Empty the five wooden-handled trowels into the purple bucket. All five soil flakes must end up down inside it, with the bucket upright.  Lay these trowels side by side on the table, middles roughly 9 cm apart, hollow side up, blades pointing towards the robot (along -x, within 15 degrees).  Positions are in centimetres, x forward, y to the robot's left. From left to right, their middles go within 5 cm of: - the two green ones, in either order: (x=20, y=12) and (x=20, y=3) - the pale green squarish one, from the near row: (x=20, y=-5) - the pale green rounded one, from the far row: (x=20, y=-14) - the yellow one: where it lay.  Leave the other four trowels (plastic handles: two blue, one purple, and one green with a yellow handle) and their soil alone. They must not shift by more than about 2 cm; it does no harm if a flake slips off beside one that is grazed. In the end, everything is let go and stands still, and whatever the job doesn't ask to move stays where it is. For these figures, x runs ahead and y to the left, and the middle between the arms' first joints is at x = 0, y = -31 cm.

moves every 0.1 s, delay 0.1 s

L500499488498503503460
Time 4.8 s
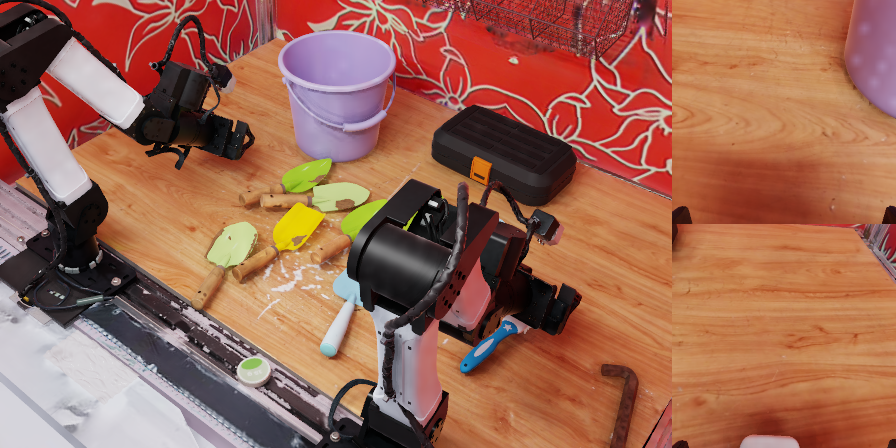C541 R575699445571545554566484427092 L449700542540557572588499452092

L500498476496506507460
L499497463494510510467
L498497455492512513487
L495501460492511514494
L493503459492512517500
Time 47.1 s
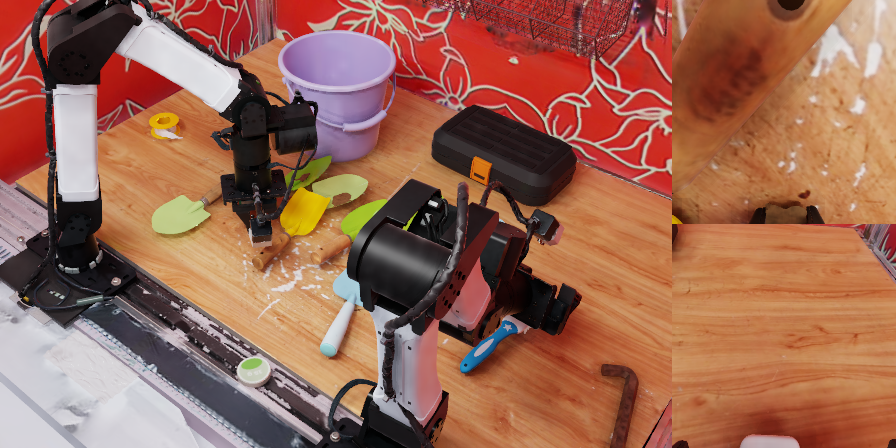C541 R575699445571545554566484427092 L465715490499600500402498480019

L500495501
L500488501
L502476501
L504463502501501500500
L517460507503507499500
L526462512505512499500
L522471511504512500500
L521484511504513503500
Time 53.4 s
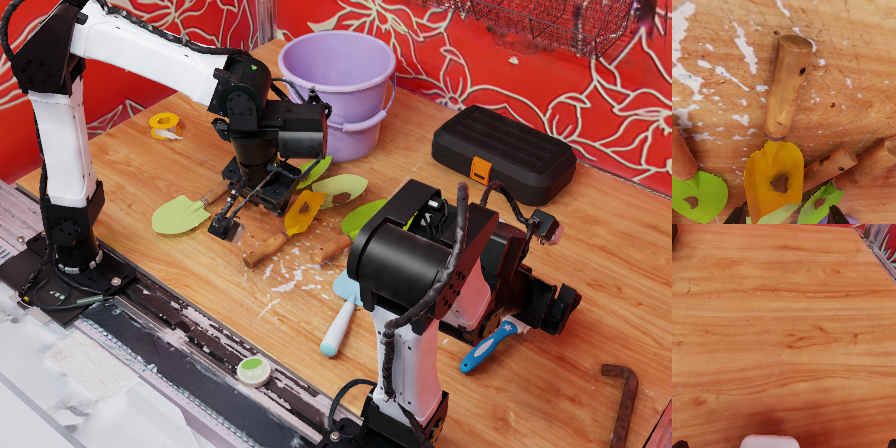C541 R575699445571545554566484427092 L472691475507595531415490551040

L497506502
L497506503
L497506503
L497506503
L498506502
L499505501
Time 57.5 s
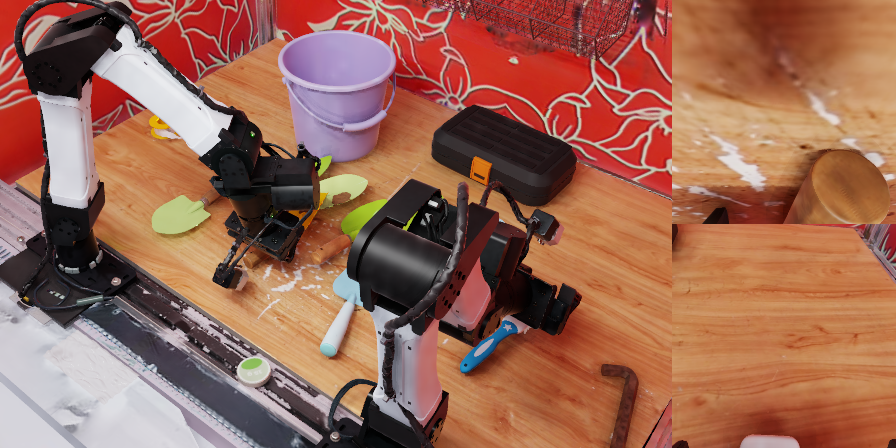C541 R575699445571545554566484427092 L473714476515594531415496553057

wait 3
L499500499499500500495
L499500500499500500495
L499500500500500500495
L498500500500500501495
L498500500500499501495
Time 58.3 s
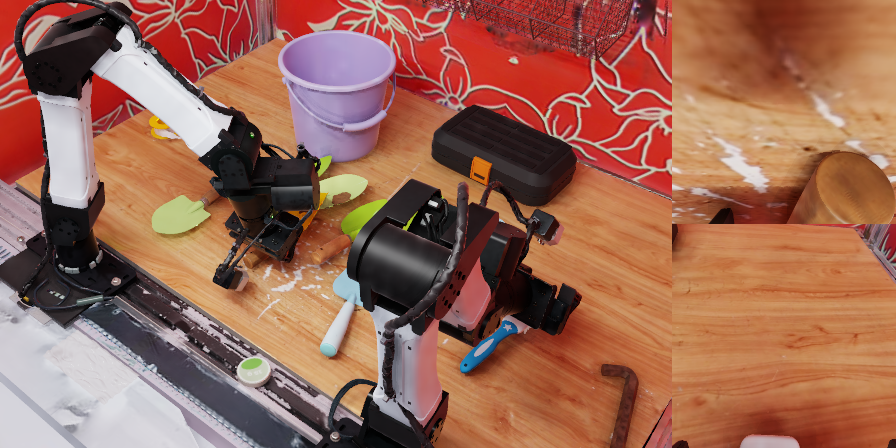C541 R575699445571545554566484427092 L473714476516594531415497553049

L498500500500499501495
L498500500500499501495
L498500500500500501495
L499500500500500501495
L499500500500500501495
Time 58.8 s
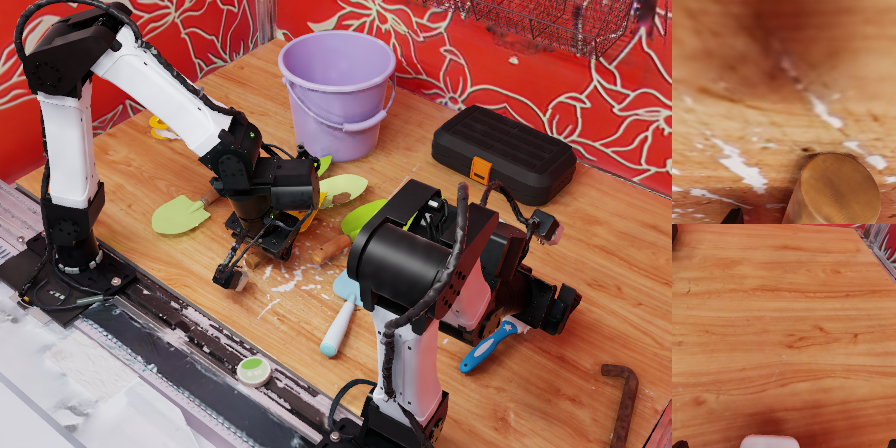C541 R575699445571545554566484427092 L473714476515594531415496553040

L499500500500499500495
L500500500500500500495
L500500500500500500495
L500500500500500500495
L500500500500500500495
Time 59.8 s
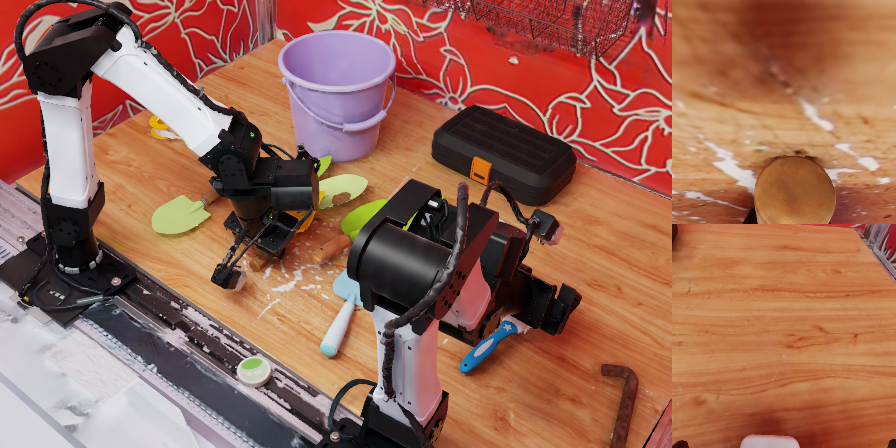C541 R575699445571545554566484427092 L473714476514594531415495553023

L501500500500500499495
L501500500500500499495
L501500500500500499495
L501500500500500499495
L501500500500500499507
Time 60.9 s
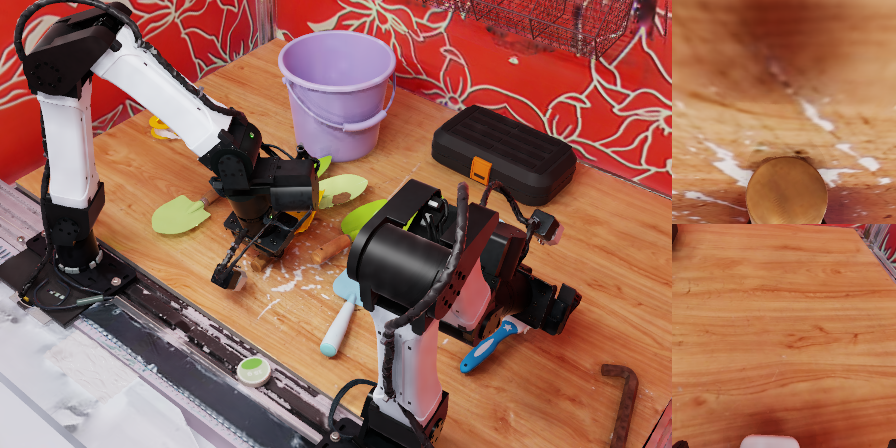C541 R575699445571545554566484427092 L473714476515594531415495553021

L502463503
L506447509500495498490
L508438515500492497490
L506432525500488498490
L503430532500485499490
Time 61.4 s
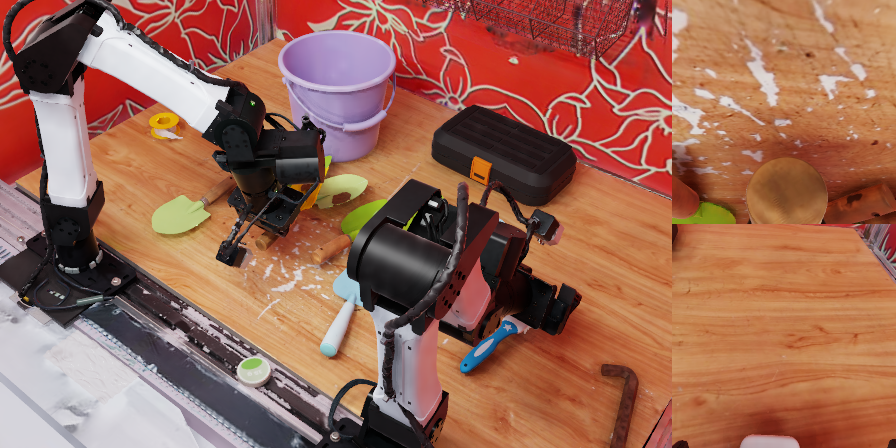C541 R575699445571545554566484427092 L477699479515594531412498548021

L502431537499484499490
L502433540499483499490
L504439543497483499490
L507447544495484500490
L510456546492484498490
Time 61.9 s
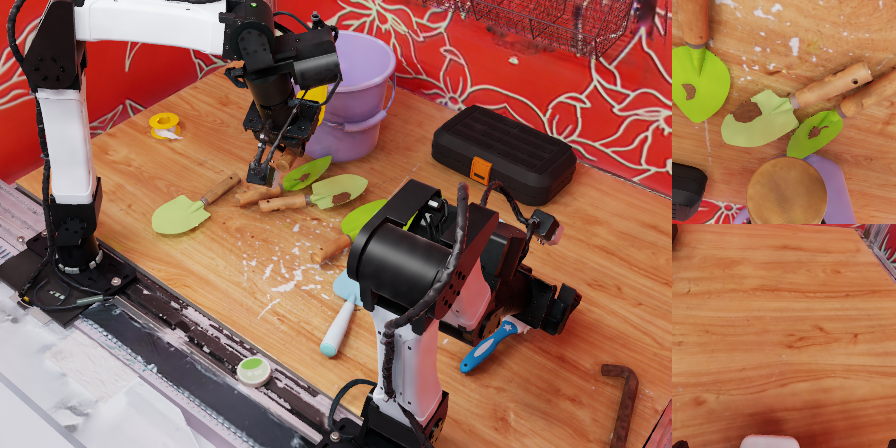C541 R575699445571545554566484427092 L483672496516593533404507527021

L512461547490484496490
L512469542488486494490
L513477536487488492490
L511486526487491493490
L514490525485492490490
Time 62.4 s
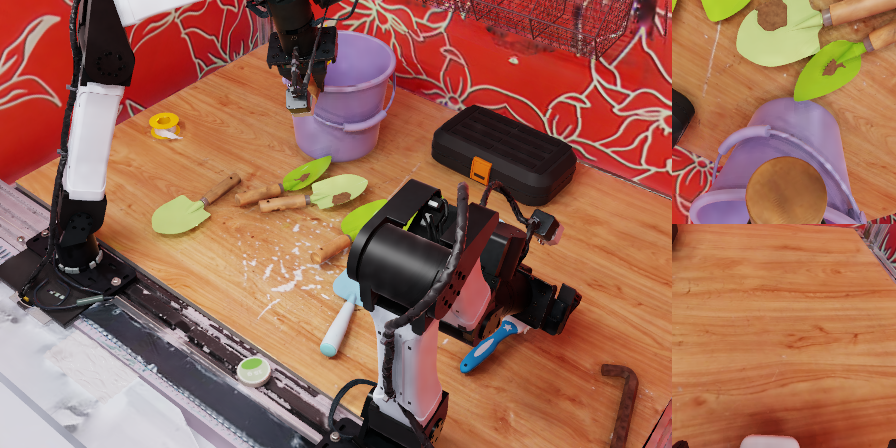C541 R575699445571545554566484427092 L491660517520595525402520505021

L518491528484491486490
L513493520487494489490
L514493518486494487490
L516492515484494485490
L519492515480493482490
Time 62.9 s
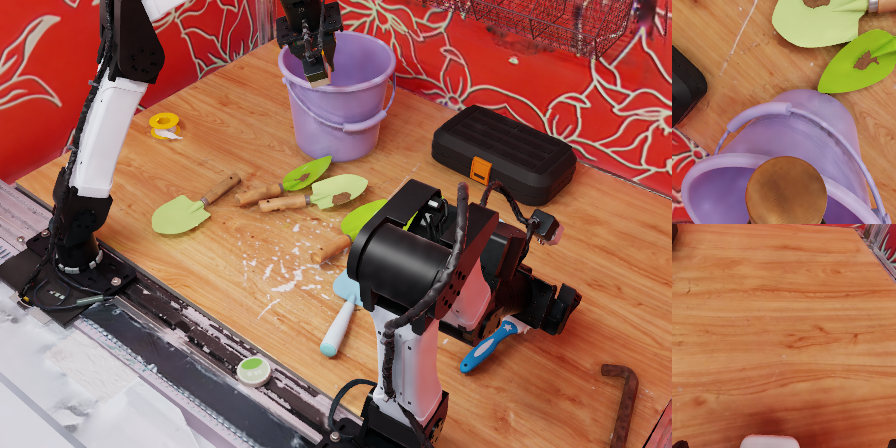C541 R575699445571545554566484427092 L495659526530595513405531492021

L518493518479492481490
L516494515477492481490
L518492511477493480490
L518489509477494478490
L517488509478494478490
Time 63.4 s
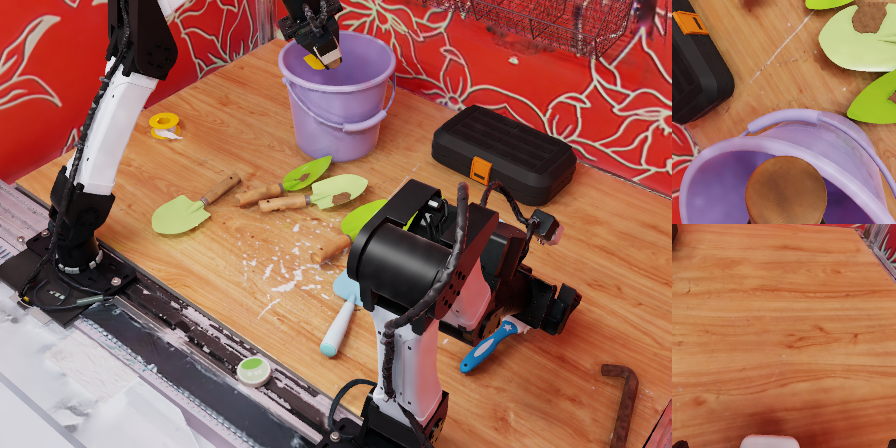C541 R575699445571545554566484427092 L498659534546589494414542471021

L514488510477494477490
L511489511477494478490
L509487512477494477490
L508481513478494476490
L506478512479495475490
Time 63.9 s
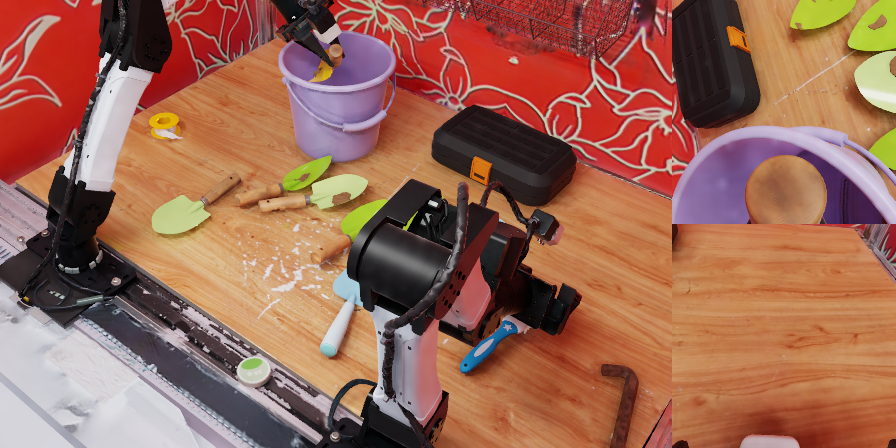C541 R575699445571545554566484427092 L498662540563574477428546448021

L505474513480496474490
L503472512481497475490
L502468511483498476490
L502469508486499478490
L501473506488500481490
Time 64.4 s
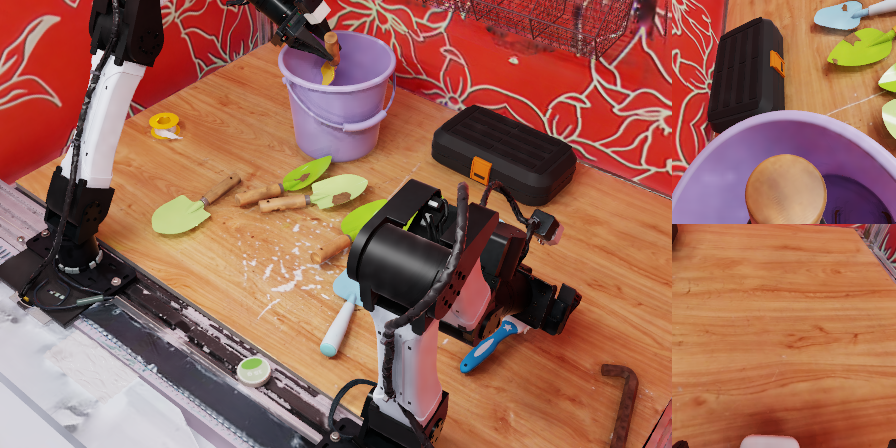C541 R575699445571545554566484427092 L497661546579553468442545432021

L500476505489501483490
L499475505491502484490
L498478506491502484490
L498483506491502486490
L499487504492502489490
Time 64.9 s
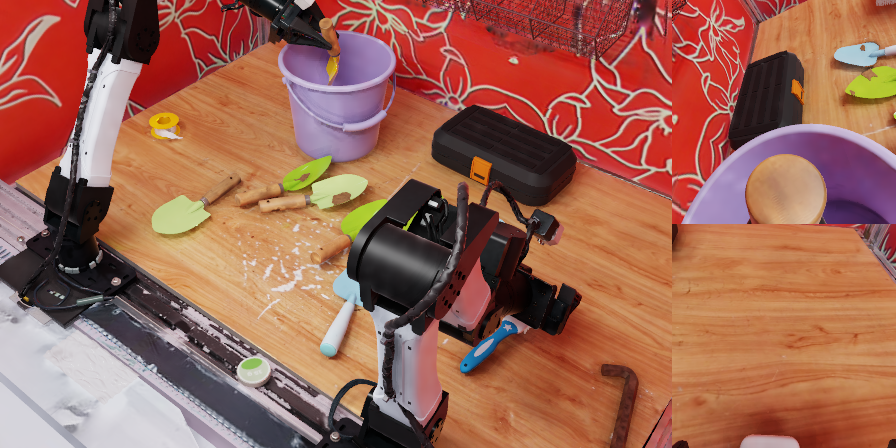C541 R575699445571545554566484427092 L496657549585538464449544426021

L501488503495502491490
L501490501496502493490
L501492501497501494490
L500494501497501495490
L500493502498501496490
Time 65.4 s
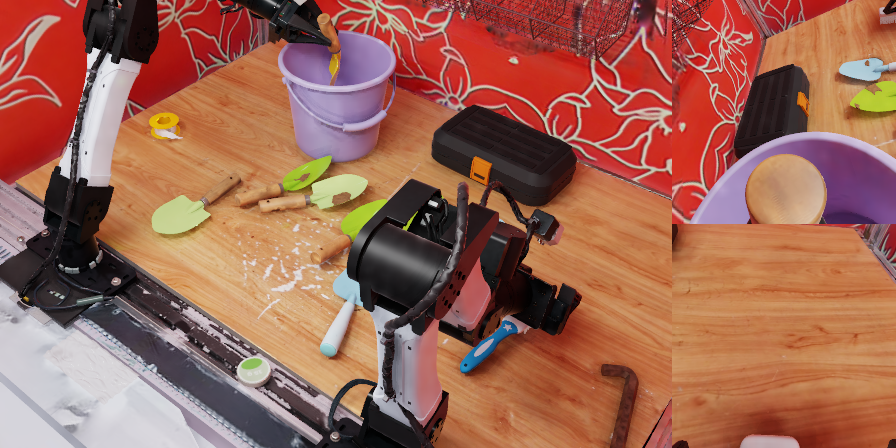C541 R575699445571545554566484427092 L496657549586533462450543425021

L500491502499501496490
L500492502500501497490
L500495501
L500497501
hold
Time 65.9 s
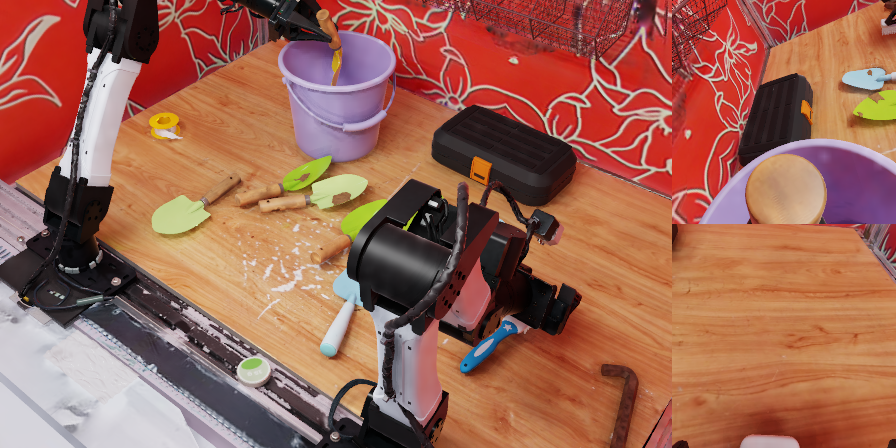C541 R575699445571545554566484427092 L497654550587529461452545425020

hold
hold
hold
hold
hold
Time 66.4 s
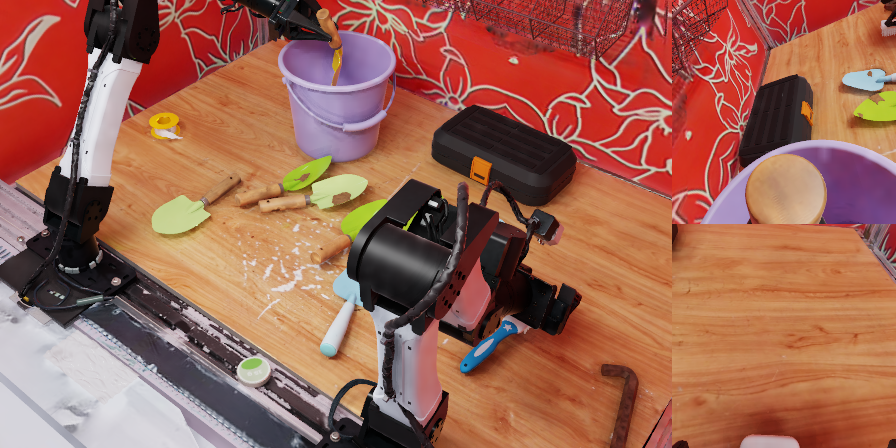C541 R575699445571545554566484427092 L496654549587530461451545425020

L502497496503498504490
L503493492506497508490
L505487486512495513490
L506479480516494518490
L506472474520493520490
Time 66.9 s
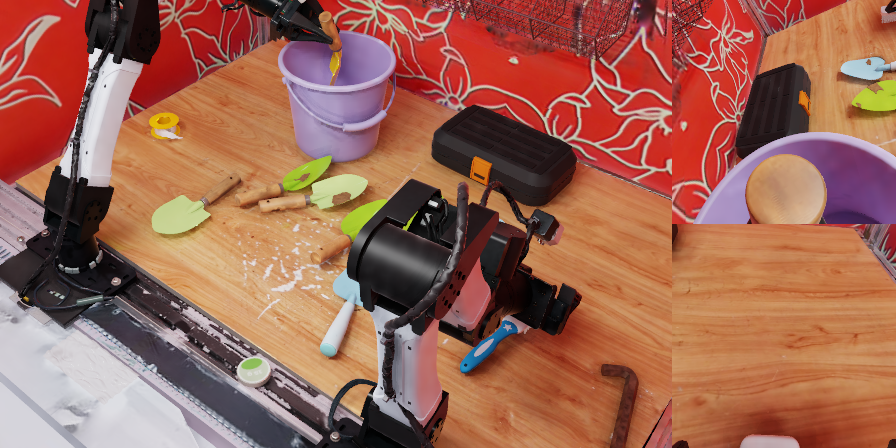C541 R575699445571545554566484427092 L498655548585540465449544426020

L503467473521491521490
L499471475521489522490
L497476477521487522490
L495482478520486523490
L493484478520484523490
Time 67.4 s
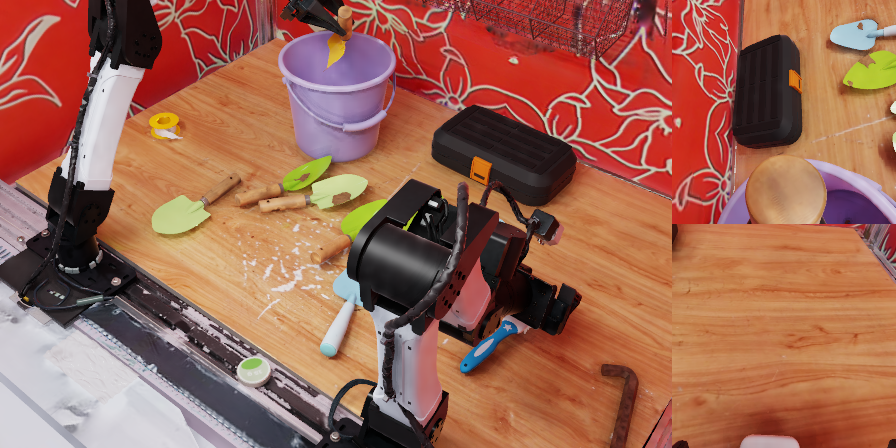C541 R575699445571545554566484427092 L503646536573565481441548435020

L490487477519482522490
L487491477518479522490
L483500477514476522490
L481503479512473519490
L477508481507470516490
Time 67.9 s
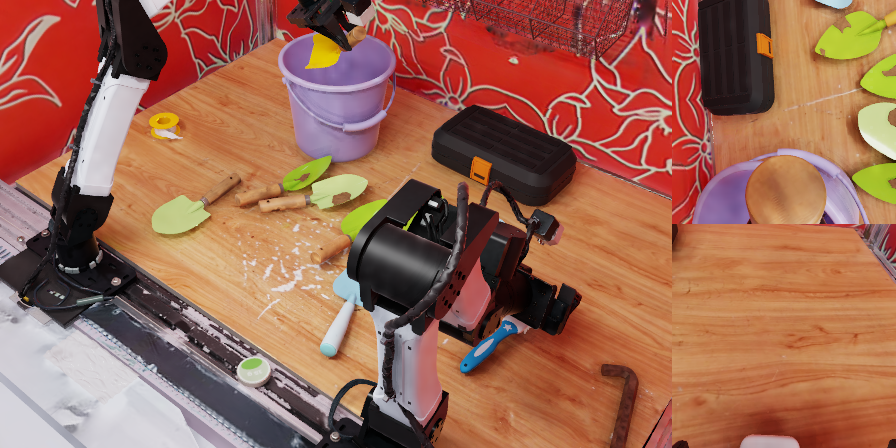C541 R575699445571545554566484427092 L504647522553585502437541434020

L475513483504468514490
L477517486501467512490
L480520487499467510490
L481522488497467508490
L482521487496468507490
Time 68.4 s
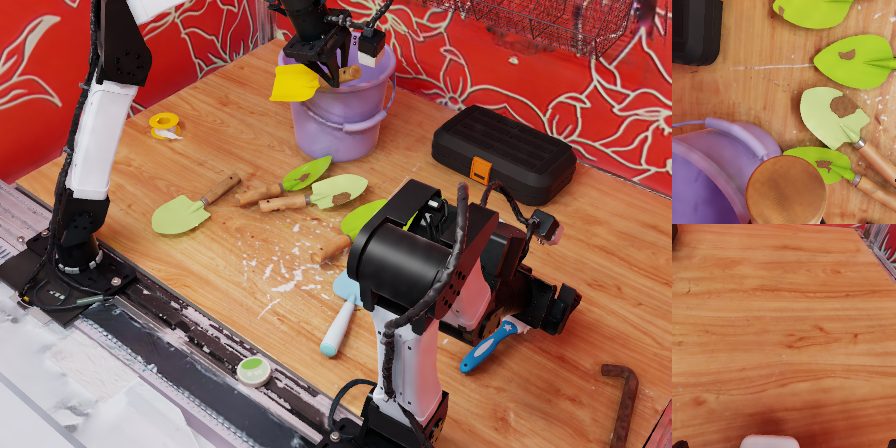C541 R575699445571545554566484427092 L498659511531595510454524415020

L483518487496469505490
L484517487496469505490
L484517486496470505490
L485516486496470505490
L485517485496470506490
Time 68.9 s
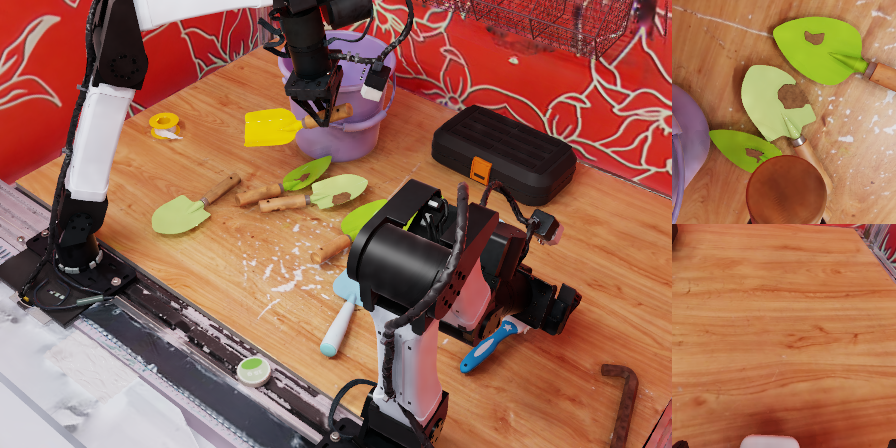C541 R575699445571545554566484427092 L493672503514599505485507401020

L485518485496470506490
L485519485496471507490
L486521484495471507490
L487521485495471507490
L487524484495471509490
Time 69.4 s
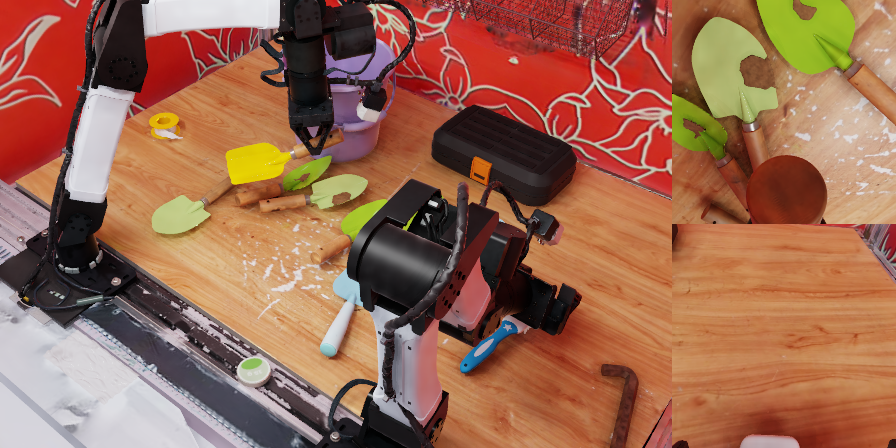C541 R575699445571545554566484427092 L489680498505600499514499401020

L487526485496471509490
L488528485496472510490
L488530486495472511490
L489530487495472511490
L489530488495472512490
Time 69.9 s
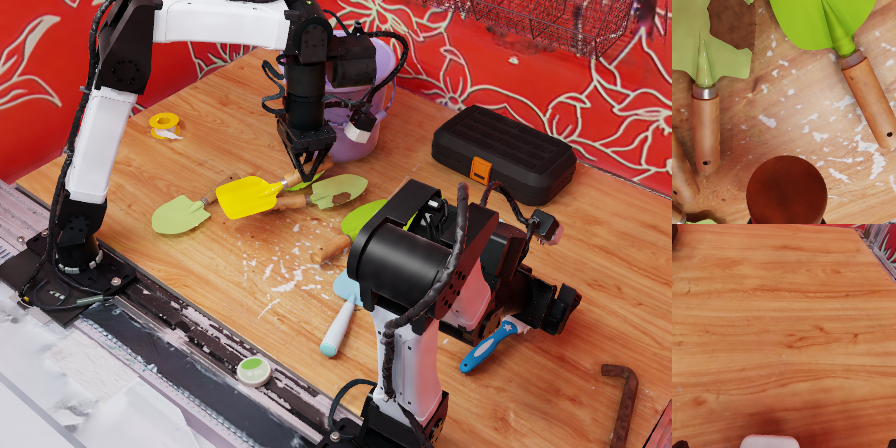C541 R575699445571545554566484427092 L485689492495599489545492411020

L488529488496473513490
L488532488496473513490
L487535488496473514490
L489526492498480511490
L492525496500487507490
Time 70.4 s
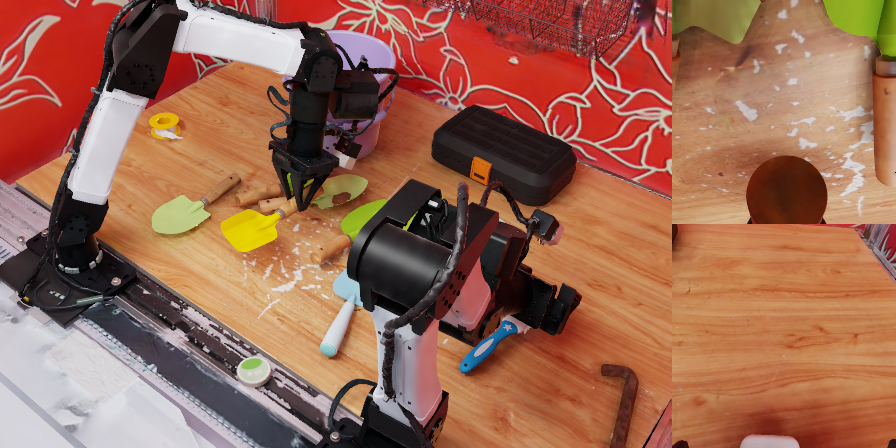C541 R575699445571545554566484427092 L482701487486596476571493430020

L494523499502493504490
L493524500502495504490
L494523501503496504490
L494521501503497504490
L493518502503498504490
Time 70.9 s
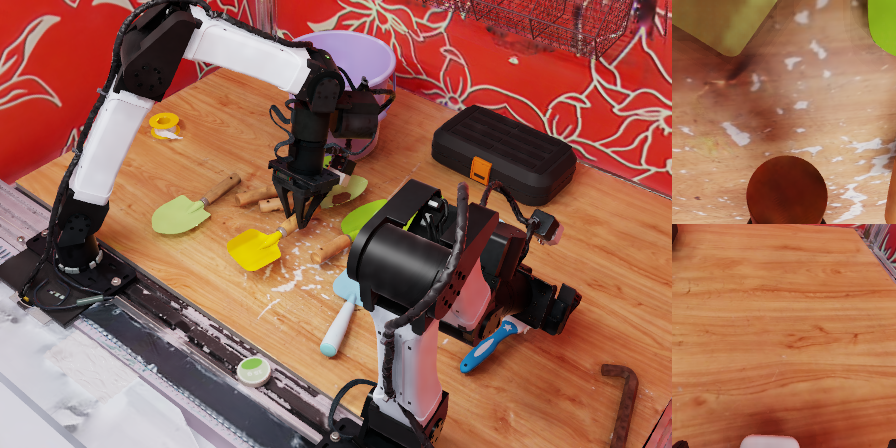C541 R575699445571545554566484427092 L482708486486596474575494434020

L493516501503498504490
L492515501503499504490
L491515501503498504490
L491515501503499504490
L491512501503499504490
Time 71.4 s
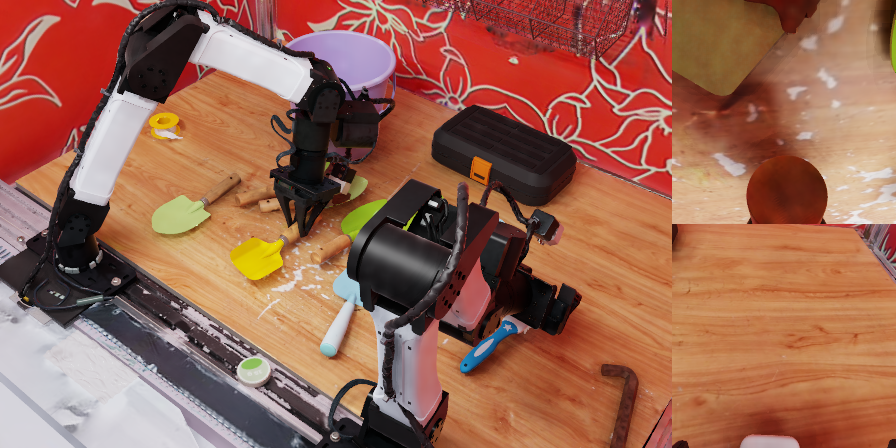C541 R575699445571545554566484427092 L482712486486596474576493435020

L491509501503499504490
L490507501503499504490
L490506501503499505490
L490505501503499505490
L490505501503499505490
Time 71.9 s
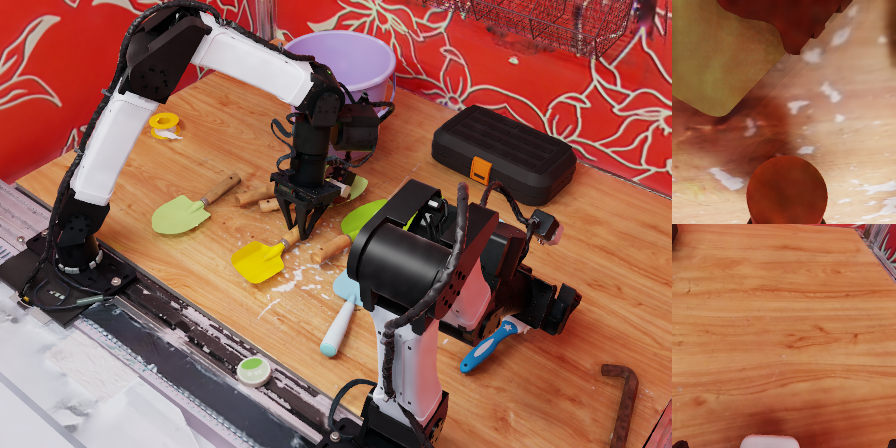C541 R575699445571545554566484427092 L482713486487596474576493436020

L490505501503500504490
L492504502502500504490
L495501502
L497500503
L498500503
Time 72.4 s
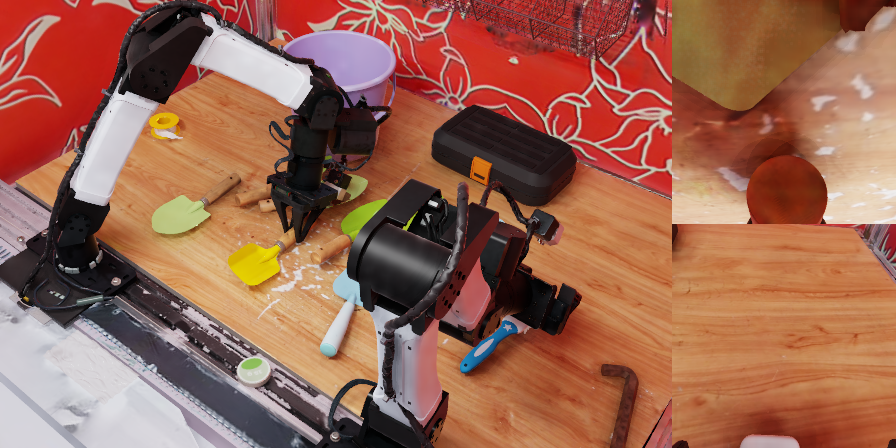C541 R575699445571545554566484427092 L480714486484595474577495437020

L498500502
L499501502
hold
hold
hold
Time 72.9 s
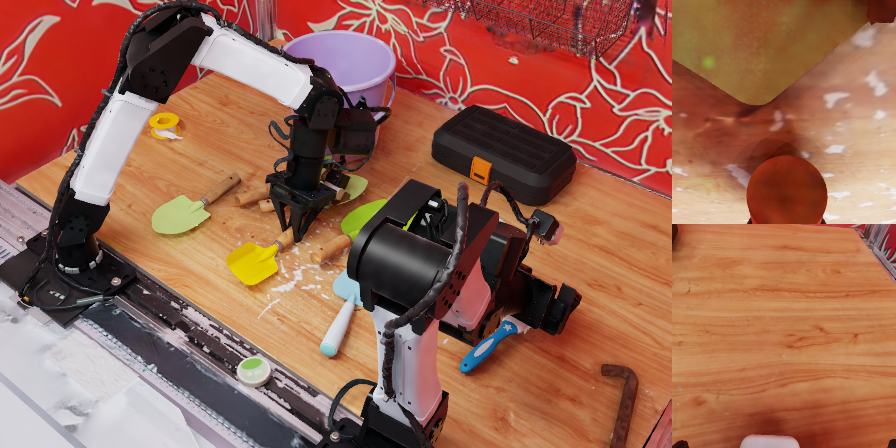C541 R575699445571545554566484427092 L480714486483595475577497437020

hold
hold
L501500501501501499521
L501500501501500499521
L501500500500500499514
L502499497
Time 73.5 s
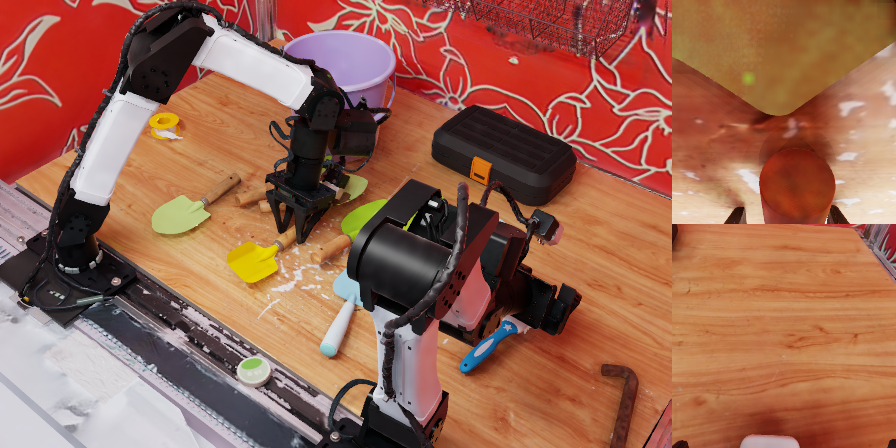C541 R575699445571545554566484427092 L479714487482596477577500436040

L503499497
L502499497
L502490497
L501482497
L501466498499501498500
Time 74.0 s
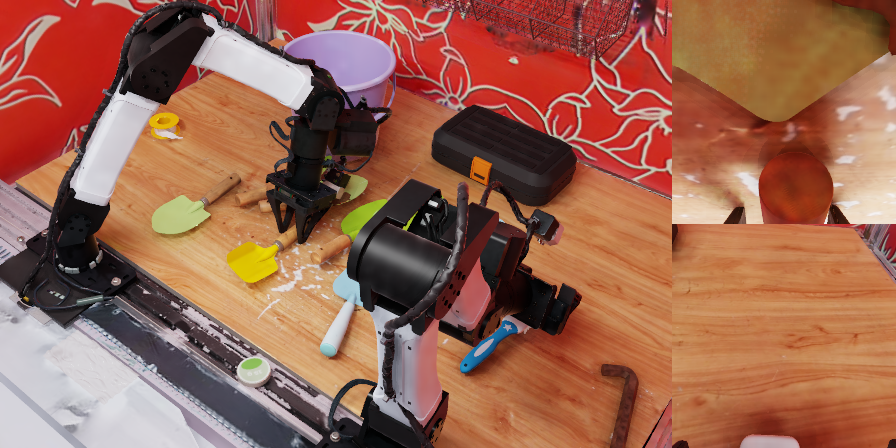C541 R575699445571545554566484427092 L480713487482596477577499436040

L501452499500502496500
L500449502502508491500
L498450506505514486500
L497458510507518484500
L496467514509519483500
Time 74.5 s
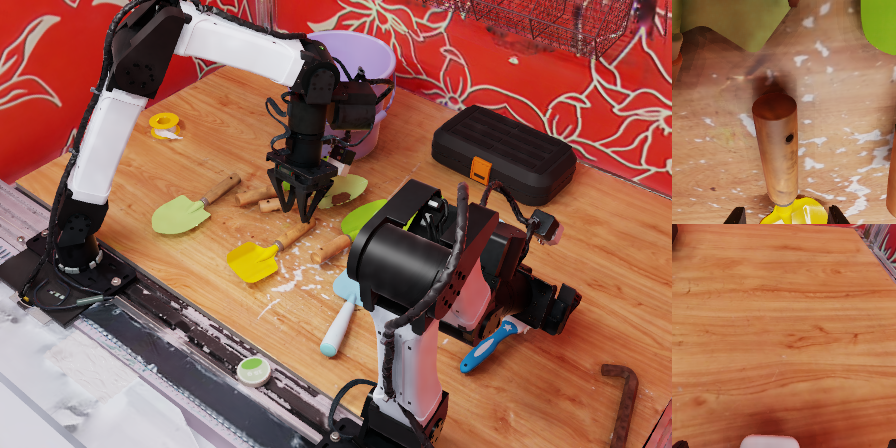C541 R575699445571545554566484427092 L481700488491598481570493429040

L497476518511520483500
L500480524512520481500
L504480529513520479500
L506479531514520477500
L507479532514519478500
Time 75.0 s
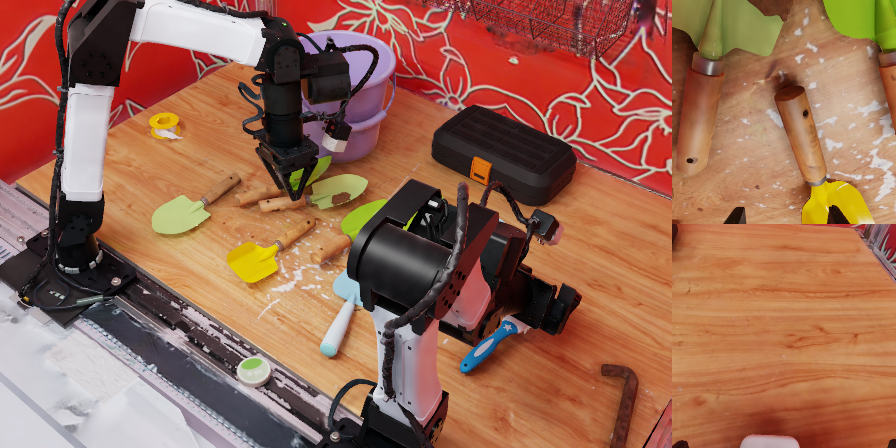C541 R575699445571545554566484427092 L479694494507599492551490414040

L508480530514518479500
L509481527513516482500
L508483523511513484500
L508484519510511486500
L507485517509509488500
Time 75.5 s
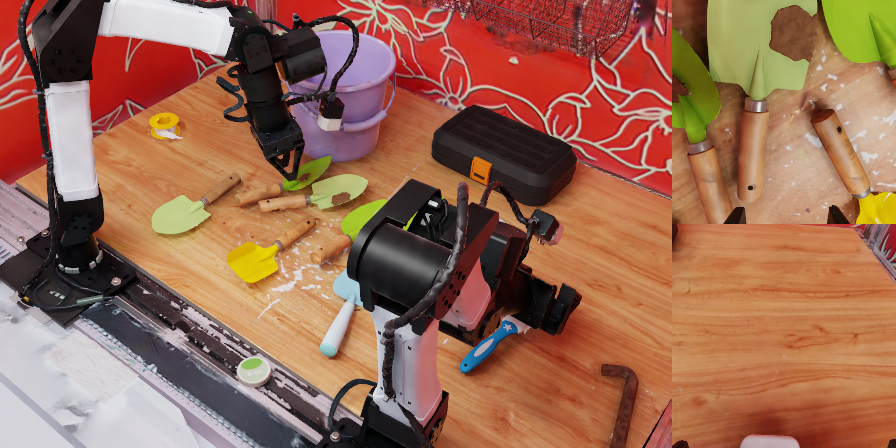C541 R575699445571545554566484427092 L478691503522598500534493406040

L507485515508508489500
L506485514508507489500
L505485514507506489500
L505484513507505489500
L506484511506504491500
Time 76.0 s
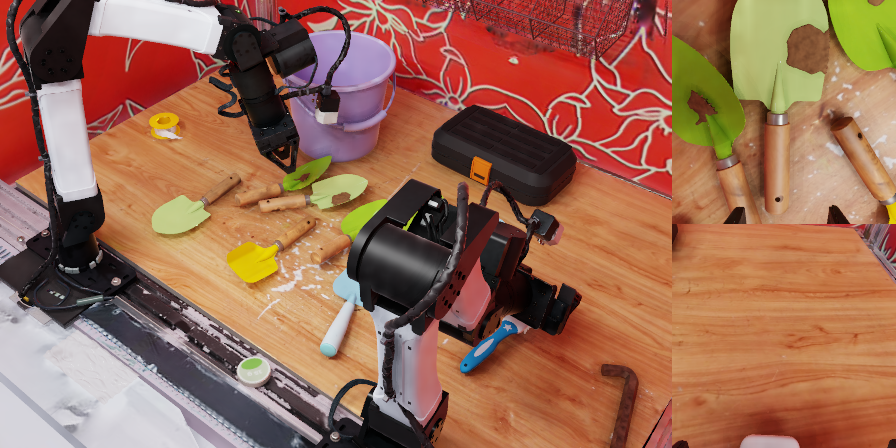C541 R575699445571545554566484427092 L478690507528596504527496404040

L507486507505503492500
L506487505504502493500
L505488505503501493500
L505488504503501494500
L504488504503501494500
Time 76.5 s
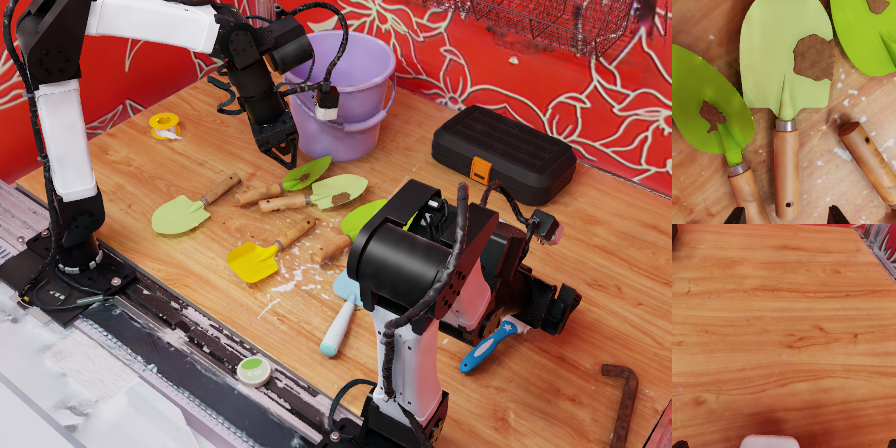C541 R575699445571545554566484427092 L479690508530595506525498403040

L504488503502501495500
L503492502501500496500
L502497501
hold
hold
